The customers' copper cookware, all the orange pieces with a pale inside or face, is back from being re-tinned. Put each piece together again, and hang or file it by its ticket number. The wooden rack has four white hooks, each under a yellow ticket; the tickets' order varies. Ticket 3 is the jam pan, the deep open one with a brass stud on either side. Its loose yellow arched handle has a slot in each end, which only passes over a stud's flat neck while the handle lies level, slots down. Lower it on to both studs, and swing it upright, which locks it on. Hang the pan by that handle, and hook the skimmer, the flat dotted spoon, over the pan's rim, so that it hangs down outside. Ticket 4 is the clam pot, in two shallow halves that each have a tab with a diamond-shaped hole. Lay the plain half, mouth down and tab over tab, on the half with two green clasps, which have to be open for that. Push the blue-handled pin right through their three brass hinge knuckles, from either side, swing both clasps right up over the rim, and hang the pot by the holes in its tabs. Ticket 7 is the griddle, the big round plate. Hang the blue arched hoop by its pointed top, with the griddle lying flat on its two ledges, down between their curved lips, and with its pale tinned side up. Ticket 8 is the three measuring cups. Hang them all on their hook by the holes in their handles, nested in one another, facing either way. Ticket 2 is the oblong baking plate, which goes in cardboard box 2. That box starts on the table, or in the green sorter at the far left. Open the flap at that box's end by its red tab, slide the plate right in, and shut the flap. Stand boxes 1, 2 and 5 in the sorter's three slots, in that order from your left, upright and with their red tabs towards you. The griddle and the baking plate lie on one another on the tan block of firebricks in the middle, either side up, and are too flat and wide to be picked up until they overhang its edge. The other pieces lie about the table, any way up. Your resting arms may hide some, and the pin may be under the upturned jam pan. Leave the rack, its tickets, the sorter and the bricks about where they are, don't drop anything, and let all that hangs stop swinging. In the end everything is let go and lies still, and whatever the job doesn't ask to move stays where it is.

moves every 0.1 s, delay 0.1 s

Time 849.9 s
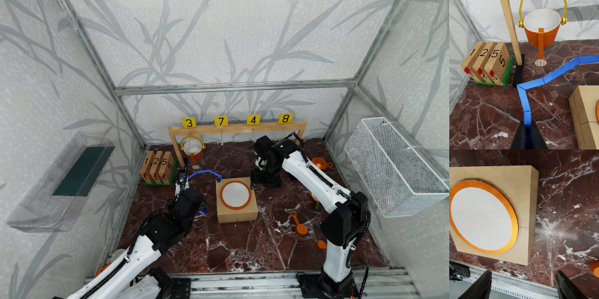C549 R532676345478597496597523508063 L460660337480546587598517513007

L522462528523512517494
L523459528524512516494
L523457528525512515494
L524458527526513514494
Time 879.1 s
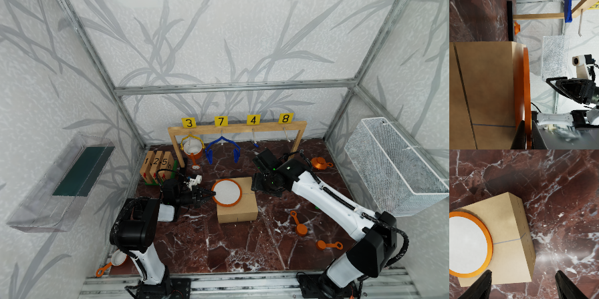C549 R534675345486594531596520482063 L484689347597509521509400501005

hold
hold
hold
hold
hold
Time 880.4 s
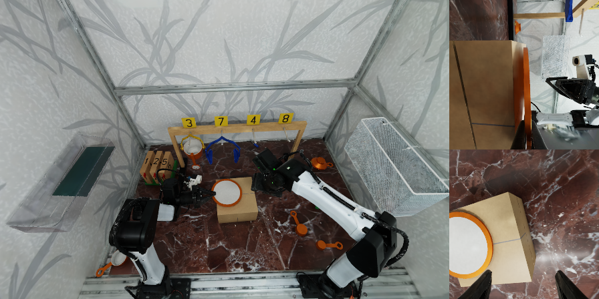C549 R534675345486594531596520482063 L484689346597510520509401505005

L490448513505483498496
L488450512508477498496
L487458508508474497496
L488464508509473497496
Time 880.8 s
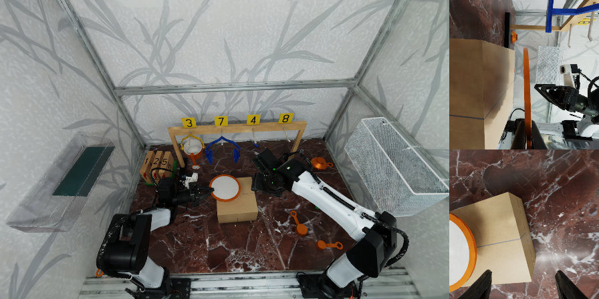C549 R534675345486594531596520482063 L482679346593511536508401509005

L489464510510473496496
L493462511513474496496
L495461511514474496496
L497461512514475496496
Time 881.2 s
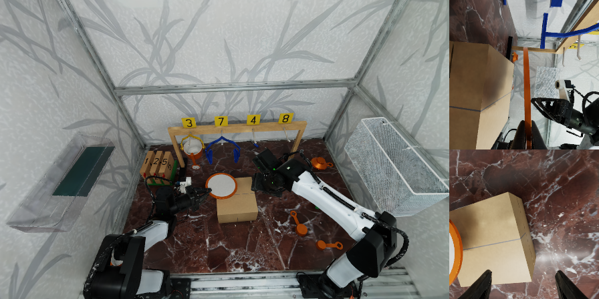C549 R534675345486594531596520482063 L481677344582513555507401513005

L498461512515475495496
L498462514514474495496
L498464515514474494496
L500464515514475494496
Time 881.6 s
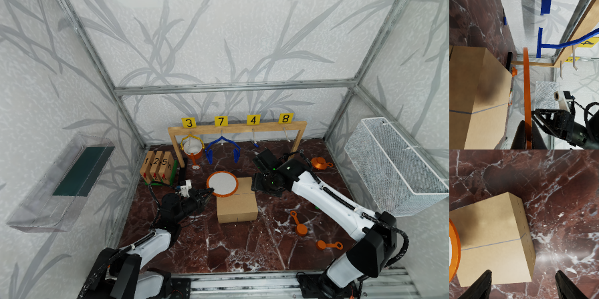C549 R534675345486594531596520482063 L485676344571514569508401512005

L500465514514477493496
L500464512515480492496
L496462512515483492496
L496461513516485491496
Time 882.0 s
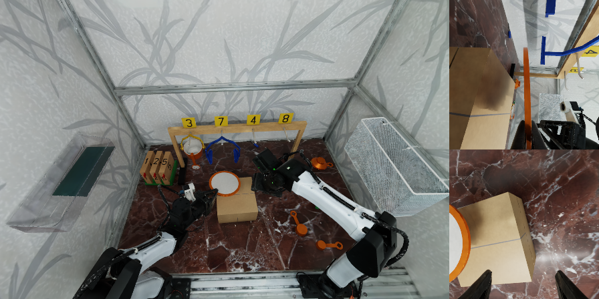C549 R534675345486594531596520482063 L488678345560517578510401513005

L497461514516486490496
L501461512516487490496
L500459511516489489496
L499455511516489489496
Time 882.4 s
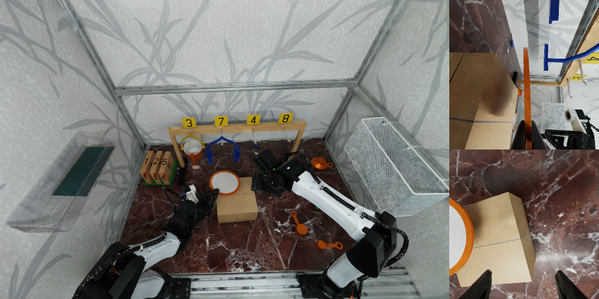C549 R534675345486594531596520482063 L490680346554518583511402514005

L498454512516489488496
L499454511516491488496
L499453511516493488496
L498452511516494487496
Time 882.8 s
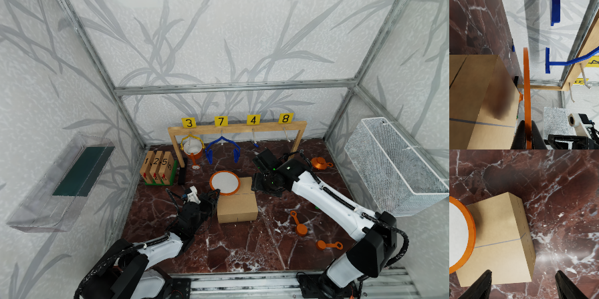C549 R534675345486594531596520482063 L490681346549518585512402514005

L498450510516495487496
L500451509516496487496
L500451509516496488496
L501453508516497488496
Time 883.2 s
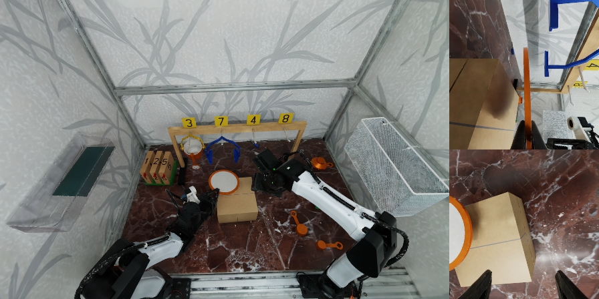C549 R534675345486594531596520482063 L489679347547515587510401512005

L501458506514498489496
L500466503512499491496
L500475501509500494496
L501482500507500496496
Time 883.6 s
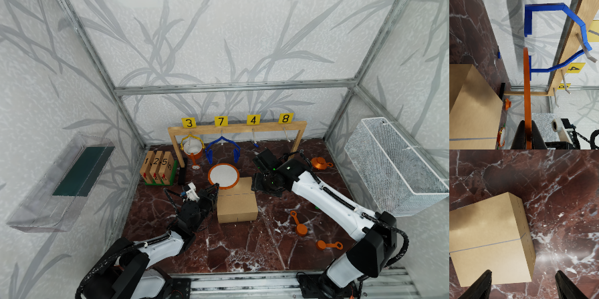C549 R534675345486594531596520482063 L489672349545505589503400504005

L501487500505500497496
L501491500503500498496
L500496500
hold
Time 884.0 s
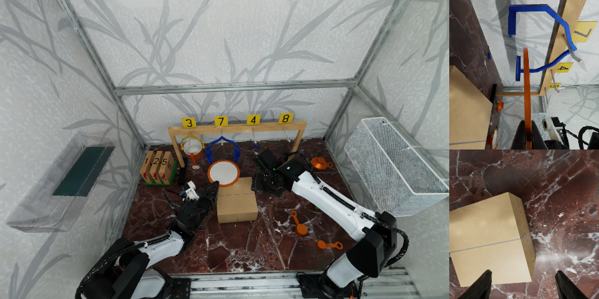C549 R534675345486594531596520482063 L489668349545500589500400499005

hold
L500502500
L500502500
L500502500
L500502500
L500502500
L500502500
L500502500
hold
L500499510500499501496
L500495520500499502496
L501495529
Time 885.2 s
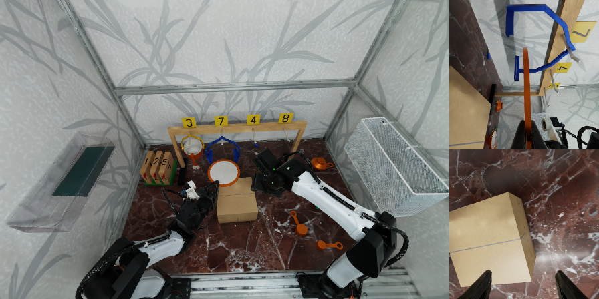C549 R534675345486594531596520482063 L490667351545499589500400499005

L499498533
L499504532
L500507531499501503496
L500506530499502503496
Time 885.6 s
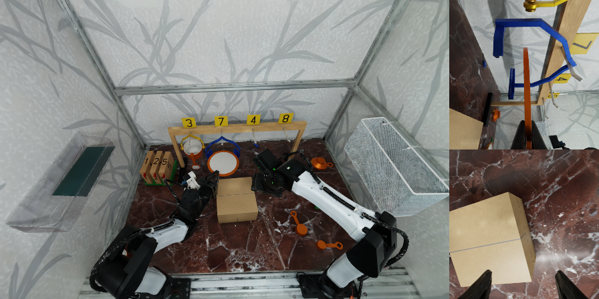C549 R534675345486594531596520482063 L489666362543500590500400499005

L500504528500502502496
L500502520
L501504517
L501504514
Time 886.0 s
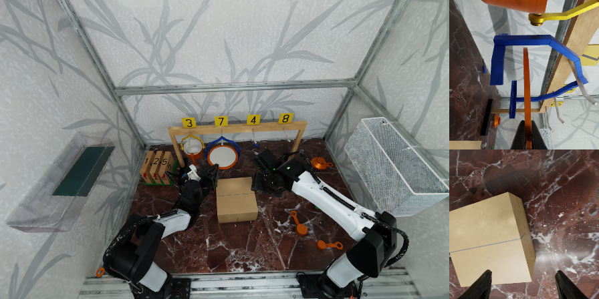C549 R534675345486594531596520482063 L488667370543500590501400500005

L500504515
L498504513
L498503510
L499506508
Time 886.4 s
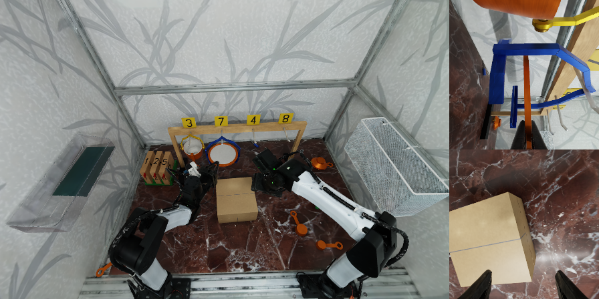C549 R534675345486594531596520482063 L488667374543500590501400500005

L500508506
L500510505
L499507504
L498500503503501501496
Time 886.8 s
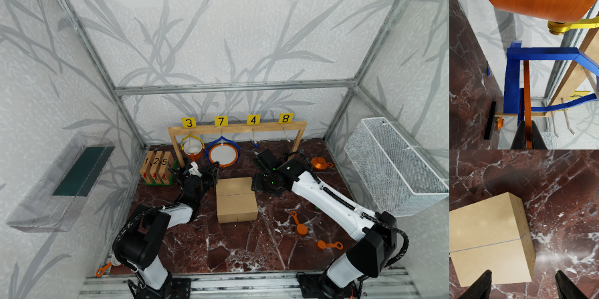C549 R534675345486594531596520482063 L489671376544503590502400503005

L498496502503501501496
L499495501504501500496
L499495501504500500496
L499495501504500500496
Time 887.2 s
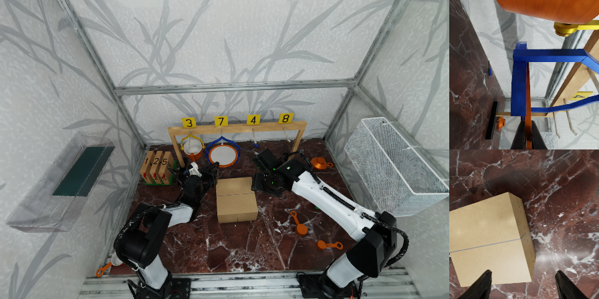C549 R534675345486594531596520482063 L488671376544503590502400502005

L499496501
L499498501
hold
hold
